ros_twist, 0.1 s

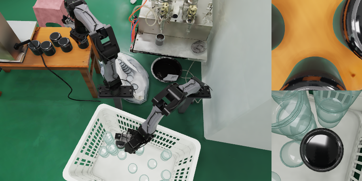R -267 165 182, 7 52 -85, 99 -13 0, 86. L 239 416 512, 12 21 -97, 86 -51 -1, 62. Camera -492 109 1302, 46 0 -89, 0 -100 0

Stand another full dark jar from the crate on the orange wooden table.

right_twist: {linear: {x: -0.005, y: -0.001, z: -0.001}, angular: {x: 0.00, y: 0.00, z: 0.00}}
right_gripper: {position: 0.087}
left_twist: {linear: {x: 0.000, y: 0.000, z: 0.007}, angular: {x: 0.00, y: 0.00, z: 0.00}}
left_gripper: {position: 0.057}
